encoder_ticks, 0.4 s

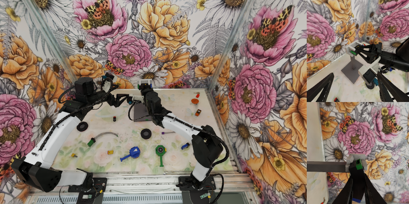R joints 41 98 74 22 24 -89, 443 -11 326, 96 28 -2, 2 1 100, 24. L joints -17 79 84 -27 29 10, 362 103 379, 63 -71 -32, -75 -66 1, 95. Camera -140 -58 887, 64 -1 -77, -1 -100 0
2512,3162,2886,2297,2319,1033,24,1855,2941,3001,1738,2383,2165,95

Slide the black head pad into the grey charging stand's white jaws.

2497,3193,2924,2289,2305,1032,0,1855,2941,3001,1738,2383,2165,96
